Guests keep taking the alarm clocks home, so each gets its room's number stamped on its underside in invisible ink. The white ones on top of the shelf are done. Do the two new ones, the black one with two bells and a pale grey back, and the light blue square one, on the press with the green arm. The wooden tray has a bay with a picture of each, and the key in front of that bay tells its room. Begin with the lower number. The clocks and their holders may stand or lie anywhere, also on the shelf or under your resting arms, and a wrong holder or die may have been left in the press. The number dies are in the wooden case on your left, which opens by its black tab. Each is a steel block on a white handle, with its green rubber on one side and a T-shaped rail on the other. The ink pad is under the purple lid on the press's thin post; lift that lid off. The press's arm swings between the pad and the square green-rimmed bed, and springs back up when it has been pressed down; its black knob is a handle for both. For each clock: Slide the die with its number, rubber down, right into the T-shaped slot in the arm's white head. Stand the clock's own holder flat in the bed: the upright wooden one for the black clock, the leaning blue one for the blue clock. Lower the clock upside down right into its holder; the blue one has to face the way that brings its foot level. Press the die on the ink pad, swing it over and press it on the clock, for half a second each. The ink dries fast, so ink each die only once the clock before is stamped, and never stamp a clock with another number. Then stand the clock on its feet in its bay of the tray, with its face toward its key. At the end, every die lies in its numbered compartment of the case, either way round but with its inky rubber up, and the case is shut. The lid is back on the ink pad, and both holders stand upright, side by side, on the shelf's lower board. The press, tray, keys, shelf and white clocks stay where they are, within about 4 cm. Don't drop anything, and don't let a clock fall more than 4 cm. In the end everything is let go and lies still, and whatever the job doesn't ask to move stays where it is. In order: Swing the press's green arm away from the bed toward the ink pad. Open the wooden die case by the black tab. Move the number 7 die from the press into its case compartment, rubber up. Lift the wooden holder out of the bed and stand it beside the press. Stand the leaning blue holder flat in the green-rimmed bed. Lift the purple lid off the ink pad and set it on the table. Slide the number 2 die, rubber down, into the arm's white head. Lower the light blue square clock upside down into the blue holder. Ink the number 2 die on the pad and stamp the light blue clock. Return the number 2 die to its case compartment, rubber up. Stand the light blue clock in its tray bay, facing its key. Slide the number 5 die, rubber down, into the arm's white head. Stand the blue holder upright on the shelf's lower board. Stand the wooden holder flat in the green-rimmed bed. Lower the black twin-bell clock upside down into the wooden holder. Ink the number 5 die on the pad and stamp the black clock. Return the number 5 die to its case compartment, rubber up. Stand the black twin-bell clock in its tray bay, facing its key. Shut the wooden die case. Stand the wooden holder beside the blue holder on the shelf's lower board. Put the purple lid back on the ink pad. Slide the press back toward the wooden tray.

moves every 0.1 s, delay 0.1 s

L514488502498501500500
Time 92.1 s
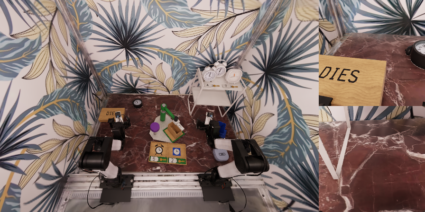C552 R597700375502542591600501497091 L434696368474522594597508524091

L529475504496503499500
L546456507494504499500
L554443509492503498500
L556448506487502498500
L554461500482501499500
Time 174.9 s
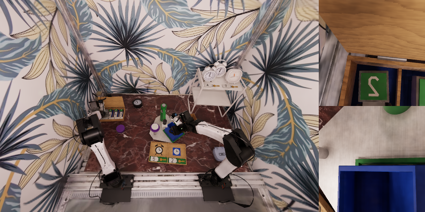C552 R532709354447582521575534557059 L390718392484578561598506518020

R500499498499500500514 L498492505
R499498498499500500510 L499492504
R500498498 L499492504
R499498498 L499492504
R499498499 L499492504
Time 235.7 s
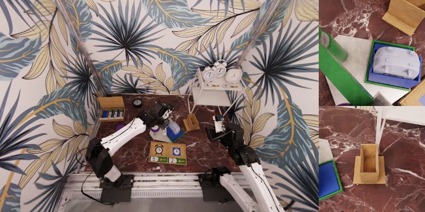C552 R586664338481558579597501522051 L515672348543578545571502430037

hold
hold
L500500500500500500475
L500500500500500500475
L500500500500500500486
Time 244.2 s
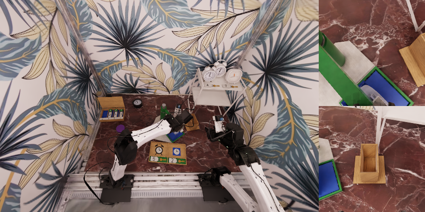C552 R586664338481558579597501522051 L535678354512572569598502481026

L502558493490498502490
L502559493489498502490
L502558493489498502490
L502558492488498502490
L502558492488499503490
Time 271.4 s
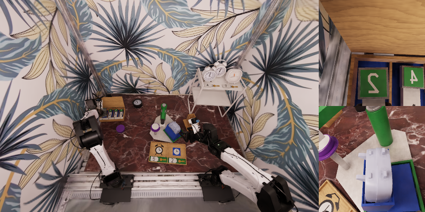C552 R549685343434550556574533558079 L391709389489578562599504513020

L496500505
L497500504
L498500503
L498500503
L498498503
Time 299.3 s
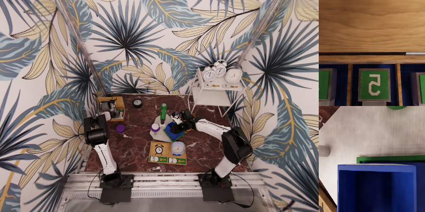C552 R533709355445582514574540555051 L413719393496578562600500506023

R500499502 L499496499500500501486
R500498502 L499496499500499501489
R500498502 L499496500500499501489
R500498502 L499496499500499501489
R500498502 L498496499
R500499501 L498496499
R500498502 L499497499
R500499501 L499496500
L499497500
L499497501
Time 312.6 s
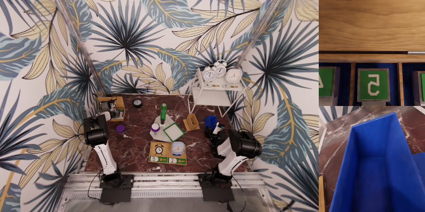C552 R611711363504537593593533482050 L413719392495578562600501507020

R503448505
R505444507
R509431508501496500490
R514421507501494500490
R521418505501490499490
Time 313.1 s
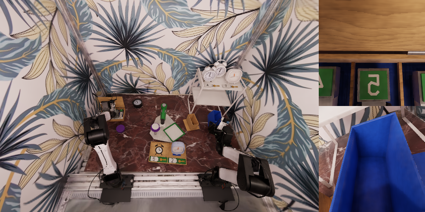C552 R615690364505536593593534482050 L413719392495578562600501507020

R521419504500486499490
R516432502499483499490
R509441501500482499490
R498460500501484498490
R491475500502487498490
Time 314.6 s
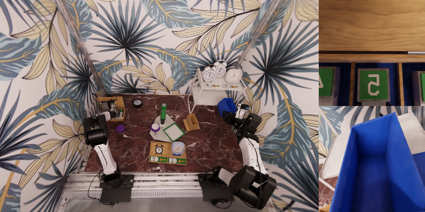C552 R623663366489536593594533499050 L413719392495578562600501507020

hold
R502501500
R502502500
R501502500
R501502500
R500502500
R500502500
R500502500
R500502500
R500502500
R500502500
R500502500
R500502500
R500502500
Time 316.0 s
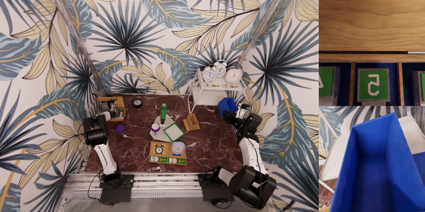C552 R623662366489535593595532499050 L413719392495578562600501507020

R500502500
hold
R500502510
R500503521
R502502530
R502496534
R503491534503500498490
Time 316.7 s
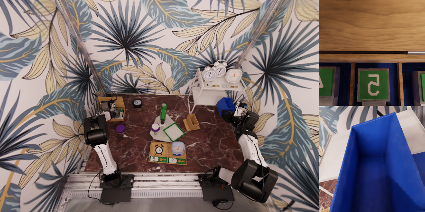C552 R623667373489539591594534497050 L413719392495578562600501507020

R504488534504500498490
R503493532504500498490
R502499529503500499490
R501504526503500499490
R501506525503500499490
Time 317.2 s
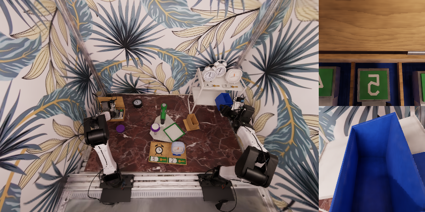C552 R625668384489538592594534497050 L413719392495578562600501507020

R501504525503500498490
R501502525504500498490
R501498524504500498490
R501496522505500498490
R501495521504500498490
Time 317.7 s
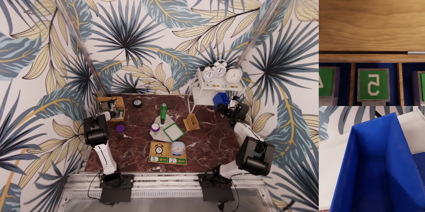C552 R625674391489539591594534497050 L413719392495578562600501507020

R500495521504500499490
R500496521503500499490
R500496519503500499490
R500497517503500499490
R499497515
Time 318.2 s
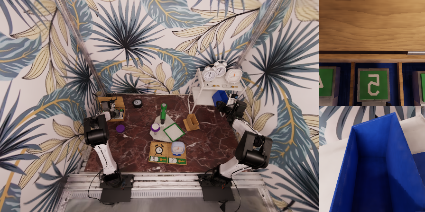C552 R626674397490537592594533497050 L413719392495578562600501507020

R499497513
R499498512
R499499512
R499499510
R498501508
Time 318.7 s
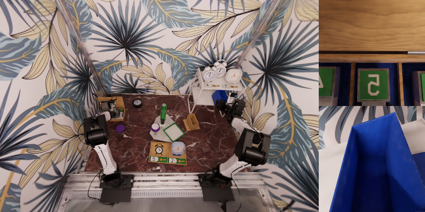C552 R626674400490536593594533497050 L413719392495578562600501507020

R498503506
R498503505
R497502504
R497502504
R497502503
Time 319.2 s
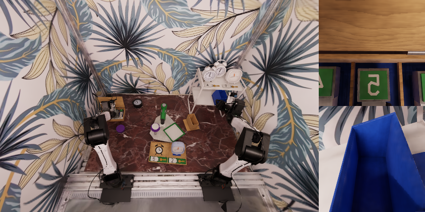C552 R626675401490536593594533497050 L413719392495578562600501507020

R497502503
R497502503
R497502503
R498502502
R500502501
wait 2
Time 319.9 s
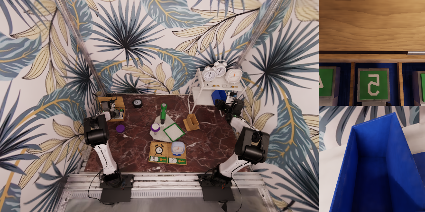C552 R625675402490535593594533498050 L413719392495578562600501507020

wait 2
R500501499499500500514
R500502499499500500505
R500502499
R499508497497500501500
R499512496496500501500
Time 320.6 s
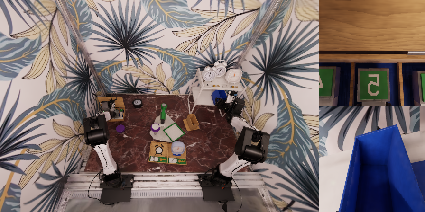C552 R626672403490532594595532499055 L413719392495578562600501507020

R499511496496500501500
R499511496496500501500
R499511496496500501517
R499510497496500501517
R499508497497500501510
R499506498
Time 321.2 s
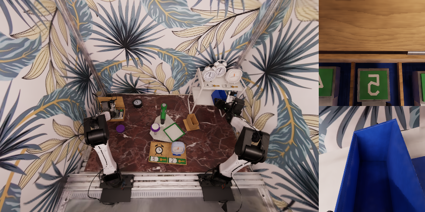C552 R626674402490535593594533498071 L413719392495578562600501507020

R499504498
R500502499
R500500488
R500498476
R499494464
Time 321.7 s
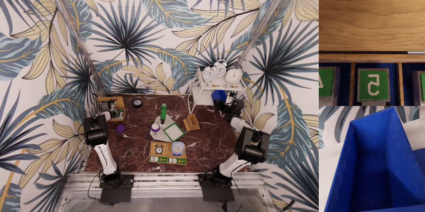C552 R625677400489537592594533498071 L413719392495578562600501507020

R498489457
R488490451499497497500
R474492446497494494500
R452504451493489489507
R439517458488486486507
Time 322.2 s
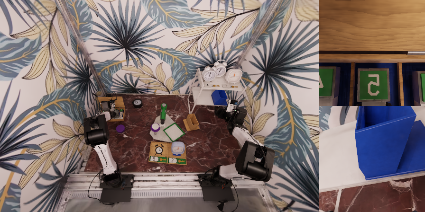C552 R618676380488540591596529499074 L413719392495578562600501507020

R430530465484485483511
R433538464482487482507
R440540463482489480505
R443538463482491480500
R462536482487495483500
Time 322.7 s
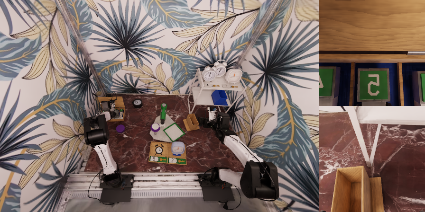C552 R584689366476561575597511522085 L413719392495578562600501507020

R479534499491499487500
R499525507495504492500
R505510508499505495500
R504493508504503499500
R502489508505502500500
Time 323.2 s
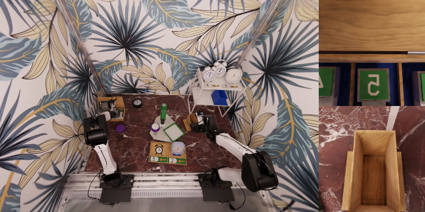C552 R579700364482572567597502524085 L413719392495578562600501507020

R501490507505502500500
R501490507505502500500
R501491506504501501500
R500493504503501501500
R499494502
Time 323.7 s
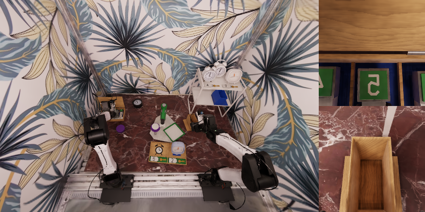C552 R579699366483570569597501523085 L413719392495578562600501507020

R500496502
R500497501
R499498501
hold
hold
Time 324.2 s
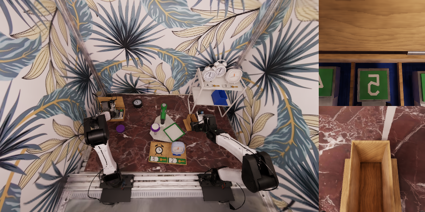C552 R579698366483570570598502522085 L413718392495578562600501507020

R498506507
R496512514
R495519520
R495522522
R495515520
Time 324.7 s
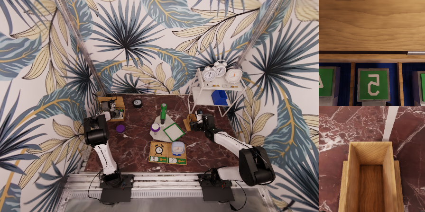C552 R578703370483571569598502522085 L413718392495578562600501507020

R495509518
R496507516
R497508514
R497509512
R498509510
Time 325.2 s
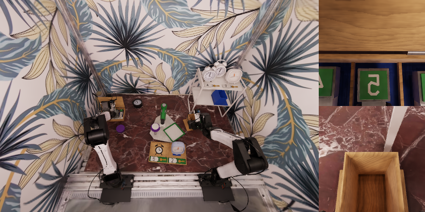C552 R577706375483569570598502522085 L413718392495578562600501507020

R498509510
R498510509
R498510508
R499507505
R499506503
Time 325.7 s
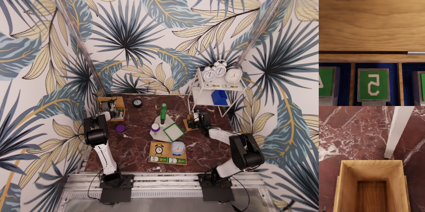C552 R576708377483569570598502522085 L413718392495578562600501507020

R500505503
R500505502
R500506502499499499477
R500505501499499499477
R500504500499499500487
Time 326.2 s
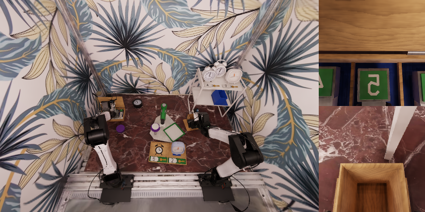C552 R576709378483569570598502522063 L413718392495578562600501507020

hold
hold
hold
R500500500500500500475
R500500500500500500475
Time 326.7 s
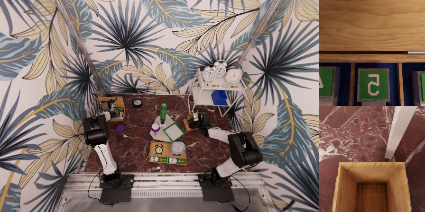C552 R576709378483569570597502522053 L413718392495578562600501507020

R500500500500500500486
R501500500500500500486
R500500500500500500486
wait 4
R500487500
R501473500
R501459499
R500448499
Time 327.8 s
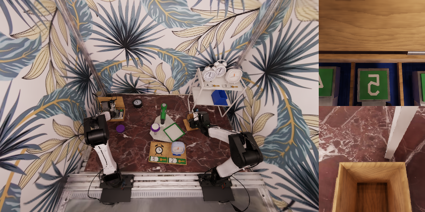C552 R576703379483570570597502522053 L413718392495578562600501507020

R485452490502495500490
R471464480500491500490
R450482466497484499490
R437491460497480499490
R432493459498478499490
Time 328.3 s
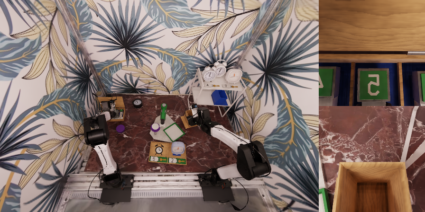C552 R562693373473569567593502536053 L413718392495578562600501507020

R432492460499479500490
R441497464500481500490
R449501469501484501490
R470511482501491501490
R485522491501496501490
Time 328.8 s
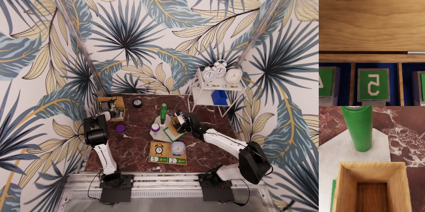C552 R537693359456570557580502560053 L413718392495578562600501507020

R497527497
R500525498
R498516500
R497511502503500503490
R498507501503500502490
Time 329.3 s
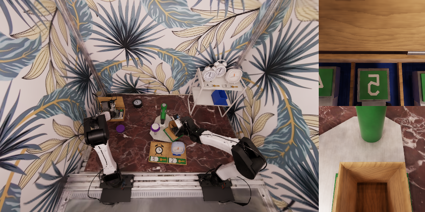C552 R536703359456571555580502560053 L413718392495578562600501507020

R499503499
hold
hold
R500501498
R501501498
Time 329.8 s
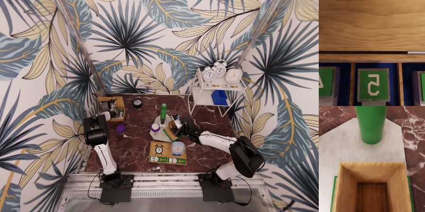C552 R536703359456570556580502560053 L413718392495578562600501507020

R500501498
hold
R499498499
R500498500
R500498500
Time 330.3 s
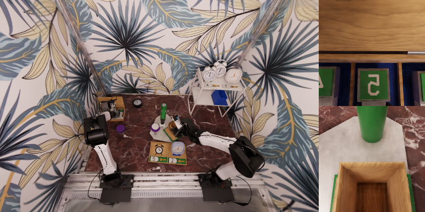C552 R536704358455570556580502561053 L413718392495578562600501507020

R501498500
R501498500
R500498500
R500498500
R500498500
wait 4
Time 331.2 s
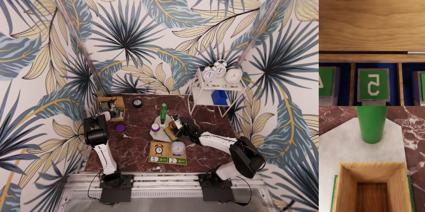C552 R536703359455569557580502560053 L413718392495578562600501507020

hold
R501502499
R502503498
R503505498
R502505499
R501504500
R500504501
R500506502
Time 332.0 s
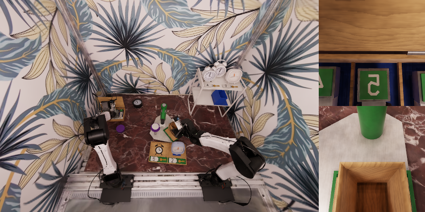C552 R537705358456570557580502560053 L413718392495578562600501507020

R500507502
R500509502
R501511501
R501512501
R501511500
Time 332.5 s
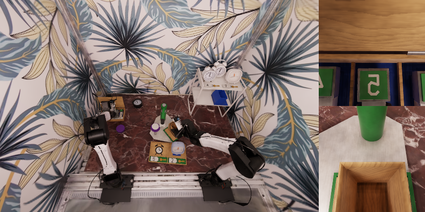C552 R537705358455568558580502560053 L413718392495578562600501507020

R501509501
R501508501
R501509500
R501509500
R501508500
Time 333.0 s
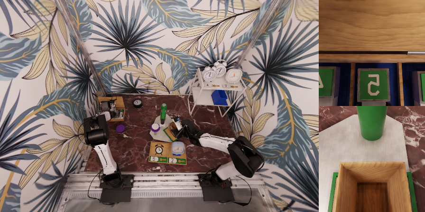C552 R537706358455568557580502560053 L413718392495578562600501507020

R501505500
R502503500
R501503499
R501503499
R500503499
R501503499
R501503499
R501502499
R500503499
R500502499
R501502499
R501502499499500500514 L500496503
R501502499 L500492506
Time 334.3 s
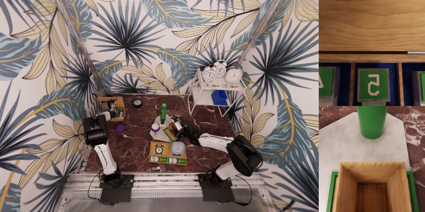C552 R536708358455569557580502560060 L413718392495578562600501507020

R501502499499500500520 L500492506
R500498500500500500509 L499493506
R499496500500500500505 L500497503
R499496500
R500496500
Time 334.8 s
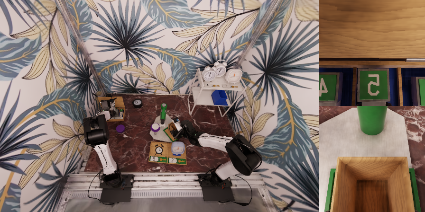C552 R537709358456570556580502560073 L412717393495578562600501506020

R500496501
R506485492 L500499502
R511474484 L500499502
R517455473501501505500 L500494502
R522448463498502507500 L500491500
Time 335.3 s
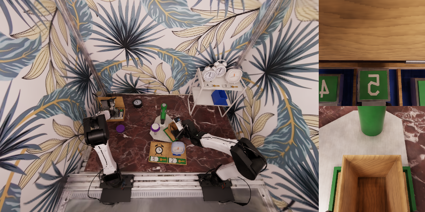C552 R539700355454567559580502560073 L412716394495578562600501506020

R514455462492505516500 L500486500
R503465465486508525500 L500483499
R494475471482510531500 L500475498
R489476474481511535500 L500468497
R487471476482511539493 L517458489503500493490
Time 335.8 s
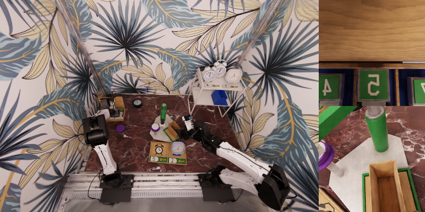C552 R542680345442554560581530551073 L413712393496579561600501506020

R485467477483511541493 L533453481504499487490
R483463479484512542491 L554452471505499478490
R483459482485513543495 L569459463504499471490
R484456484486514544494 L575467459502499466490
R487455487486515544500 L575471459501498464490
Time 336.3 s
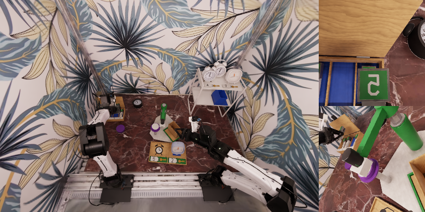C552 R535666334426531560556577530061 L433690384514572568597475506020

R490454490486517544500 L573470460501498463490
R491453491486518544500 L573467461501498463490
R493454493487519543500 L572463463502497463490
R495454495487520543500 L571461465504497463490
R494463510490518535500 L570460467504496463490
